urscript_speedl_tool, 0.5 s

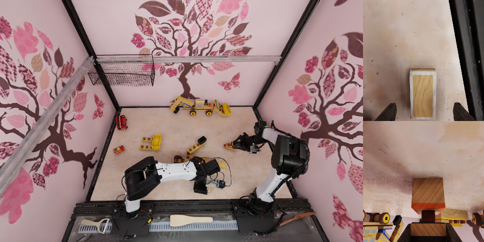R 345 829 481, -59 78 22, -33 1 -94, 31. L 121 846 231, 25 97 -6, -24 0 -97, 59. Camera 887, 0 77 63, 100 0 0

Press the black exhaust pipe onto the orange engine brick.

speedl(in_tool([-0.012, -0.002, -0.020, 0.01, 0.02, 0.00]), a=5) # right
rq_move(207) # right
speedl(in_tool([0.000, 0.000, 0.000, 0.00, 0.00, 0.00]), a=5) # left
rq_move(92) # left
